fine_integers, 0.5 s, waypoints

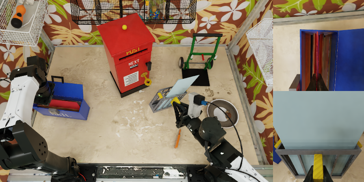R 262 -142 208, 85 48 -22, 40 -85 -34, 12. L 306 438 152, 3 32 -95, 99 -11 0, 3. Camera -5 10 855, 45 2 -89, 1 -100 -2
26160,-14194,20846,-20999,-1651,-15296,1188,30618,43817,15212,-21554,-19380,-3574,318

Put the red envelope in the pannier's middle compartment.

26161,-14194,20855,-20997,-1652,-15299,20,31076,43668,13162,-21880,-19440,-3255,0
